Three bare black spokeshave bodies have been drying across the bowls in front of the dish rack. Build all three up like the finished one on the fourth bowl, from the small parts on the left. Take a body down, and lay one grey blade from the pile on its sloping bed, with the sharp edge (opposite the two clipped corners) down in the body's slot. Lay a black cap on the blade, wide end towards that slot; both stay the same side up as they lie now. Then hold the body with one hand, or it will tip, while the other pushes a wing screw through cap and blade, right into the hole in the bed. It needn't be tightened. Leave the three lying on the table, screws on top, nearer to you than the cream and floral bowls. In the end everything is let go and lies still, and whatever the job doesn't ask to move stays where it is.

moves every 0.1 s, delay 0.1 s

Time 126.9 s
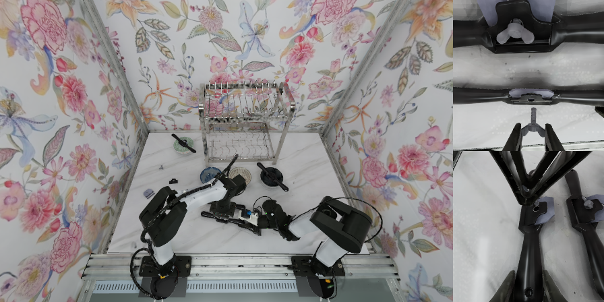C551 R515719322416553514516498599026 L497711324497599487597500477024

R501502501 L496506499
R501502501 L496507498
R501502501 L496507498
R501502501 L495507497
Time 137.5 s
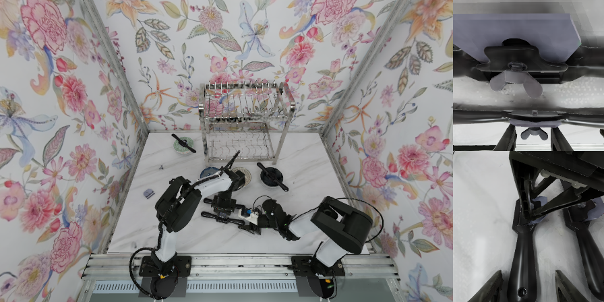C551 R515719324417553517519497598051 L496716327493596471597500477035

R499501495 L500493500
R499496495 L500486500
R499491495 L501479500
R499485495 L491470503501497500500
R497479497500497502500 L482462508503494499500
R495472500502498504500 L469466512505490498528
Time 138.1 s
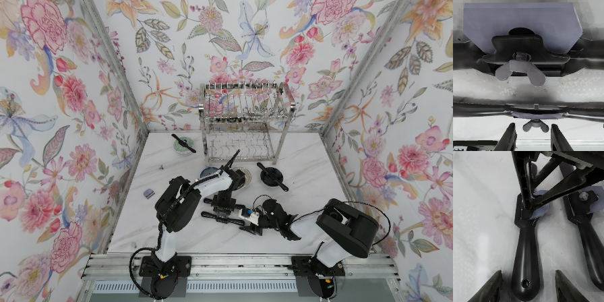C551 R518719322420559515520501598051 L495714327492595470598501479035

R493464504504499506500 L461470515507488498528
R490457507505500508500 L456480513507489499515
R494450514507502511500 L455489511506489500500
R497446521508504512500 L457493513507489500500
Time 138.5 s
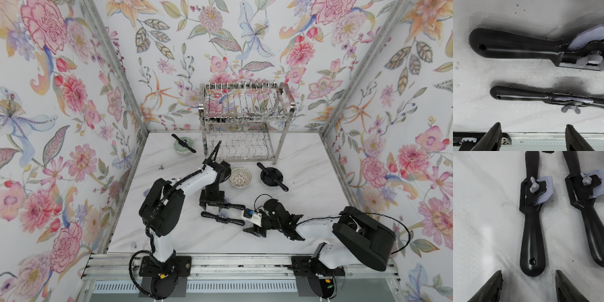C551 R521718320424564515521503598051 L483708332497597474600501492062

R502446524507506512500 L459493516509488499500
R506449527507507512500 L460493519510487499500
R509452528508508512500 L460494520511487499500
R510454527508508512500 L461495520511488500500
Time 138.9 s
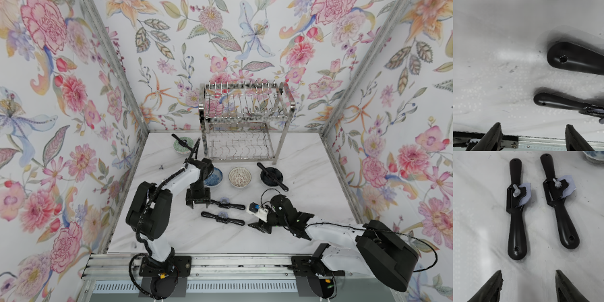C551 R528711324427564522531502595051 L469708335500597477600501508062

R510454527509508511500 L461496519511487501500
R512455528509508511500 L461496520512487501500
R510456528510507511500 L463495519512487501500
R511455530511507511500 L462495520512487502500
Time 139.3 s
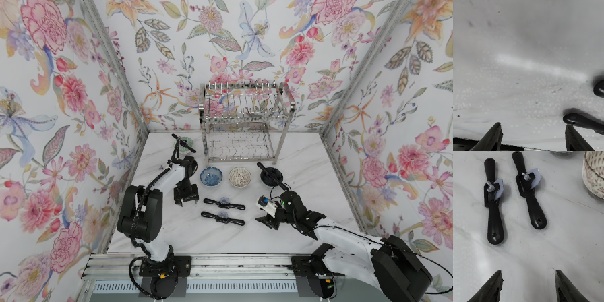C551 R538708329431566531544504590051 L456709340502599484597502525062

R511455530512507511500 L461495521512487503500
R510454530513506511500 L462495521511488503500
R510454530513506511500 L461495521511487503500
R511454531514506510500 L459495521511487504500
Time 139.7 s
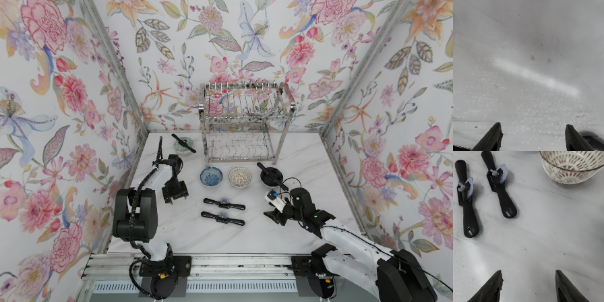C551 R547706334438567540557504582051 L443710344502600491592501540062

R511455532514505510500 L460496521511487504500
R512455533515505509500 L459496521510487505500
R513456533516504509500 L458497522510487505500
R513456534516504509500 L456498523509487506500
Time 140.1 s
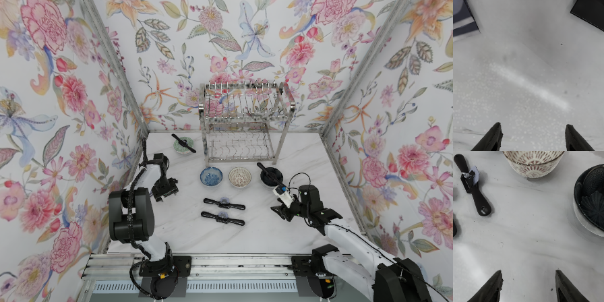C551 R557705339444569547568506573051 L431711348500600498584501554062

R513456534517504508500 L454498526509487506500
R512456535517503507500 L453496529510487507500
R512458535517502507500 L453493530511488507500
R504460531517499507500 L466492526509491506500
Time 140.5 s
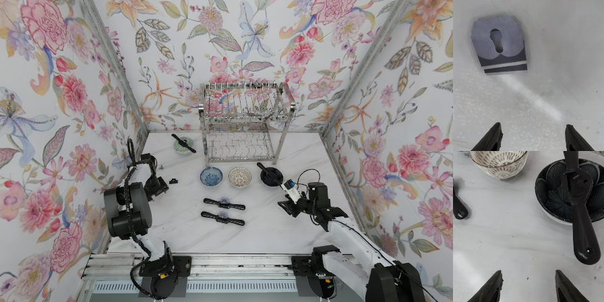C551 R566703343450569553576506564051 L418713351497600500575502566062

R502461530518498506500 L469492524508493506500
R500461529519497506500 L472492522507494505500
R502461531519497505500 L471492521507493505500
R501460531519497505500 L471492520507493505500
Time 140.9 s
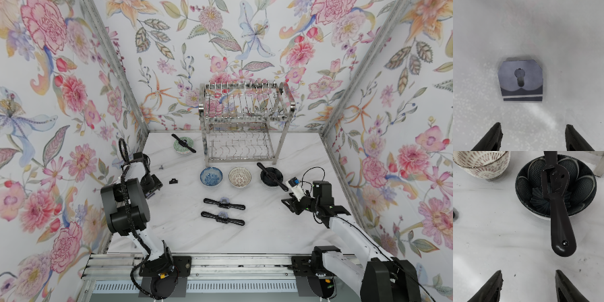C551 R570704346453570554580507560051 L410714355494600503570502571062

R498459530520496505500 L477491519507495505500
R497460529520496505500 L480492518507496505500
R496461529520496505500 L482492517506496504500
R496462529520496505500 L482492516506496504500
